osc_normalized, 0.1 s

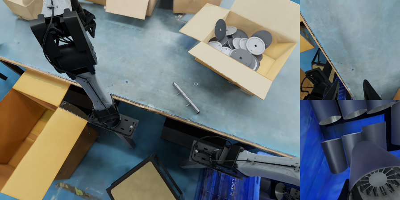R -62 -529 -55, 1 -14 -99, -98 20 -4, 5. L 242 410 201, 2 -3 -100, 94 -34 3, 39. Camera -127 4 703, 37 14 -92, 34 -94 -1

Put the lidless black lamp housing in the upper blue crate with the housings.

[0.000, 0.000, 0.000, 0.005, -0.001, -0.001, 1.00, 0.000, 0.000, 0.000, 0.000, 0.000, 0.000, 0.17]
